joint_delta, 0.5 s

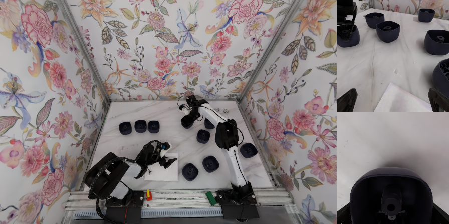R joints 22 143 127 -62 -5 -19, 488 -86 48, 18 17 -97, 66 -75 -1, 95. L joints -35 86 13 50 27 10, 232 50 86, 42 -84 -36, -89 -45 1, 96. Camera -126 75 910, 64 -1 -77, -2 -100 0

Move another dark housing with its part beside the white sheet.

R503530561467500502501 L500501500500500500501
